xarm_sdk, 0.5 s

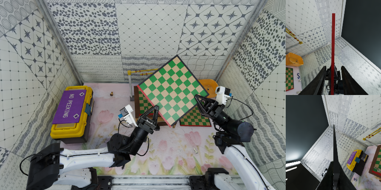R 254 -178 427, 51 76 41, 57 6 -82, 6. L 209 -4 411, 72 -52 46, -57 -6 82, 35. Camera -99 49 879, 63 -1 -78, 0 -100 1
right.set_servo_cartesian([254.3, -177.9, 427.1, -63.5, -23.5, -45.3])
right.set_gripper_position(59)
left.set_servo_cartesian([209.4, -3.6, 411.3, 60.3, -20.1, 65.0])
left.set_gripper_position(354)

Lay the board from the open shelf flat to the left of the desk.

right.set_servo_cartesian([254.3, -177.9, 427.1, -63.3, -23.5, -45.2])
right.set_gripper_position(0)
left.set_servo_cartesian([226.7, -10.8, 423.3, 59.9, -19.5, 65.1])
left.set_gripper_position(363)
